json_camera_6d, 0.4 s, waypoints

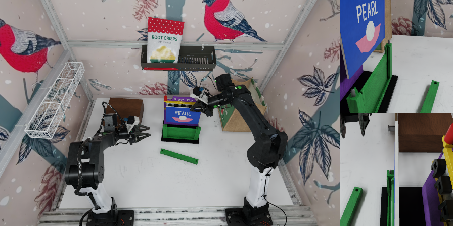R 110 -18 854, -83 28 48, 8 -79 61, 4. L -111 92 874, 98 -5 18, 16 75 -64, 34. Camera 919, 2 -63 -78
{"right": {"position": [0.110, -0.018, 0.854], "rotation": [-0.552, -0.547, -0.630, 0.083, -0.787, 0.611], "gripper": 0.004}, "left": {"position": [-0.111, 0.092, 0.874], "rotation": [0.107, -0.662, -0.742, 0.156, 0.748, -0.645], "gripper": 0.034}}

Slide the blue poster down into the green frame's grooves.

{"right": {"position": [0.109, -0.013, 0.852], "rotation": [-0.549, -0.564, -0.617, 0.076, -0.768, 0.636], "gripper": 0.000}, "left": {"position": [-0.111, 0.092, 0.874], "rotation": [0.115, -0.656, -0.746, 0.162, 0.753, -0.638], "gripper": 0.035}}
